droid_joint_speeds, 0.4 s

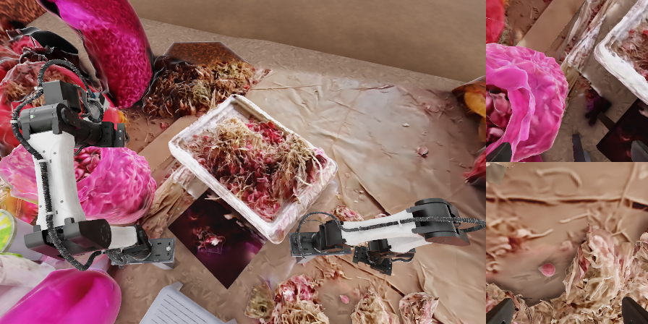R joints -96 130 29 19 13 -70, -64 -541 179, -24 -11 -96, -43 -88 21, 86. L joints 12 76 97 -85 7 12, 269 347 650, 46 -2 -89, -3 -100 1, 94. Camera -174 -36 1244, 50 -1 -86, -4 -100 -1

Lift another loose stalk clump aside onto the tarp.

[-0.78, 0.06, 0.14, 0.00, -0.49, -0.81, 0.09, 0.00, 0.00, 0.00, 0.00, 0.00, 0.00, 0.00]
